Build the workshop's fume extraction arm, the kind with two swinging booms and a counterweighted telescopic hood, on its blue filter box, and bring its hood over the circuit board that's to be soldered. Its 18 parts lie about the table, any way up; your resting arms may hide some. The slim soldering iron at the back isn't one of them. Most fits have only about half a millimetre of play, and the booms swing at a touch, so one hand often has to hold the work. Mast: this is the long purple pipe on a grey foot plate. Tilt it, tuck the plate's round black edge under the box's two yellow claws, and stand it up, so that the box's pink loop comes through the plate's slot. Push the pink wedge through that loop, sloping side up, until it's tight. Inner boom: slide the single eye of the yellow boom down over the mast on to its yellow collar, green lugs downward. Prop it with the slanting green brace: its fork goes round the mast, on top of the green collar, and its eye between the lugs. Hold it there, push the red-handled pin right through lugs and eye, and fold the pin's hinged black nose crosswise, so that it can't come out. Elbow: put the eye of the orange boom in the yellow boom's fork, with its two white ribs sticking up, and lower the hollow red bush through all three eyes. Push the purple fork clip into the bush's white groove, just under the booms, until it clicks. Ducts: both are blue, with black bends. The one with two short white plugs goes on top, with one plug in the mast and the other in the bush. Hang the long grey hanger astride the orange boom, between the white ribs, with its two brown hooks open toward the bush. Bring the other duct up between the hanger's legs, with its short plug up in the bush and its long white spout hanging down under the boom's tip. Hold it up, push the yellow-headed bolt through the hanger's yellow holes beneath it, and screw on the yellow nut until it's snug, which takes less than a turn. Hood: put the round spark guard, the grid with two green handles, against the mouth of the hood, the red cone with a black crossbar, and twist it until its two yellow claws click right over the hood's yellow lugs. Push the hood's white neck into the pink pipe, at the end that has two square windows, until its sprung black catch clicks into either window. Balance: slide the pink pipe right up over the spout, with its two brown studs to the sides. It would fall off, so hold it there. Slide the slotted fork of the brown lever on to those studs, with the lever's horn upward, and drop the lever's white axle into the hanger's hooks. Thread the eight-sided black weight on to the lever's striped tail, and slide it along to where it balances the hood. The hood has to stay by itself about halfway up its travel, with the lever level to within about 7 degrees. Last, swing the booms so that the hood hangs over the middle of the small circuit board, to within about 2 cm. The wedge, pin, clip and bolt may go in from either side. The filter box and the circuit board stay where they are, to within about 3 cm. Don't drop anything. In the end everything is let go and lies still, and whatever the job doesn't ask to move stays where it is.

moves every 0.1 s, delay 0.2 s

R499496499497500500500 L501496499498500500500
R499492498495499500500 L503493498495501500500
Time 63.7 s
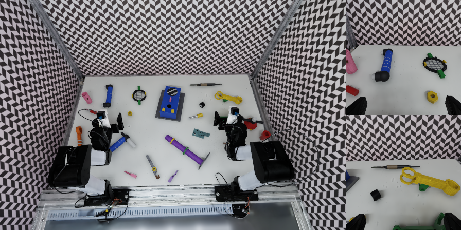C561 R570705370493520598600503506095 L420705365498518598600496503096

R497483496491499499500 L504485497492501501500
R496477497489499499500 L505480498490502501500
R496478495484498498500 L506482497486502502500
R495487492478498498500 L506491494481502502500
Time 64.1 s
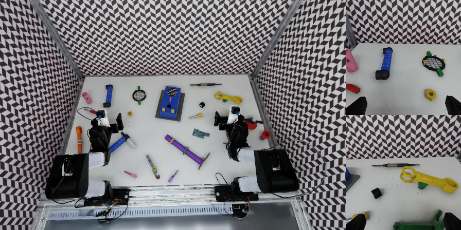C561 R570702368493524597600503506095 L421702364499521598600496502096

R495493488473498497500 L507496490477502502500
R494495484471498497500 L506496488475502502500
R494492481469497497500 L506493486474502503500
R495488478468497497500 L506490484473502503500
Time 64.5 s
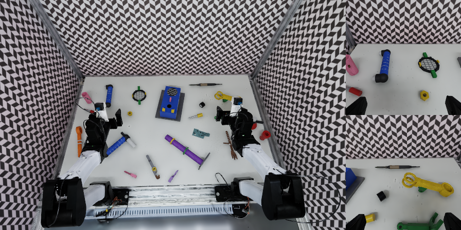C561 R569690368493536593600503507095 L423693363501532595600496501096

R495485476467497497500 L507488481471502504500
R494484474466497497500 L507486479470502504500
R494488471464497497500 L507486477469503504500
R494490468463497496500 L507489475467503504500
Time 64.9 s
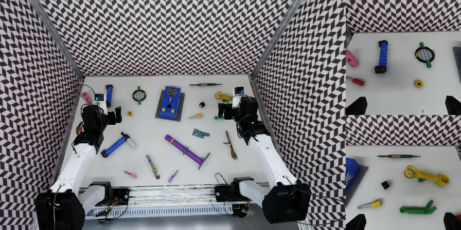C561 R568680366493557582600501508095 L425685362502551586600497499096

R495488466463496496500 L506492473466503504500
R495485465463496496500 L507491470466503504500
R497494469471497497500 L504494472471502504500
R498504471479498498500 L503499473476501503500
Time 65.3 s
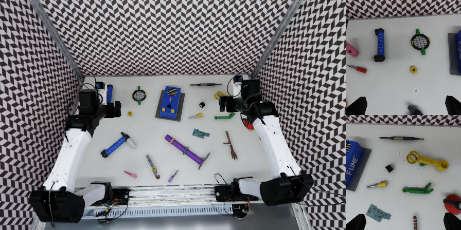C561 R566670363493578562599501510095 L428675359504571570600498497096

R500512474486498499500 L501503476481501503500
R499507483492499499500 L500502480484500502500
R499502491496499499500 L501497485488500502500
R499501495497499500500 L501494488489500502500
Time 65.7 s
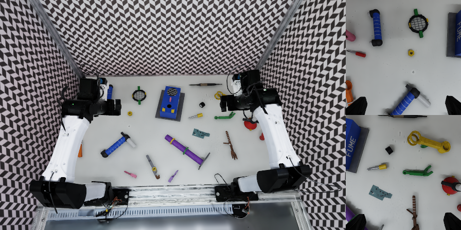C561 R566669357495588546599500511095 L429672355504584554600498495096

R499500497 L501494490491501501500
R499498499 L500496492493500501500
R499497501 L500500492495500501500
R499498502 L500500494497500501500
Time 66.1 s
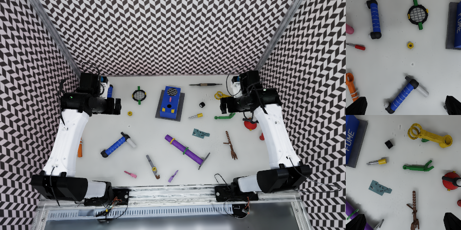C561 R566670355495590543599500511095 L430670353504588547600499494096

R499499502 L500499496
R499500502 L500499497
L500498498
L500498498
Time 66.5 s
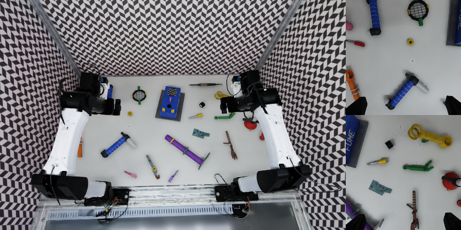C561 R566670355495590543599500512095 L430671351504589544600499494096

L500498499
hold
hold
hold
